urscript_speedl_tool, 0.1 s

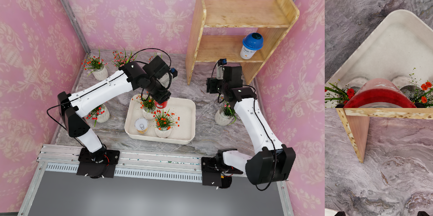R 260 664 518, -7 64 76, 100 0 10, 66. L 11 663 445, 38 88 28, 59 0 -81, 64. Camera 902, 1 87 49, 100 -1 0

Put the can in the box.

speedl(in_tool([0.000, 0.000, 0.000, 0.00, 0.00, 0.00]), a=5) # right
rq_move(71) # right
speedl(in_tool([0.080, 0.101, 0.052, -0.14, 0.02, 0.20]), a=5) # left
rq_move(192) # left
